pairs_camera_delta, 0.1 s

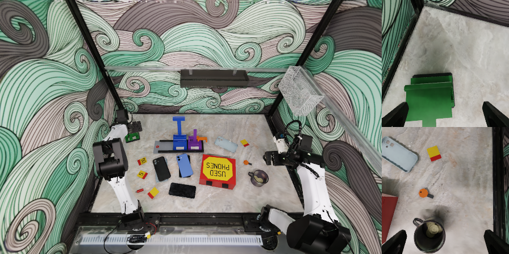R 422 153 791, -3 14 99, 100 -5 3, 93. L -381 10 1011, -15 3 99, 96 -23 15, 92. Camera 894, 1 -64 -77

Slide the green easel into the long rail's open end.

R: position x=+0 y=+0 z=+0 | L: position x=-22 y=+23 z=+11 rotation rx=-4.1 ry=-3.2 rz=-2.1 grip=+1
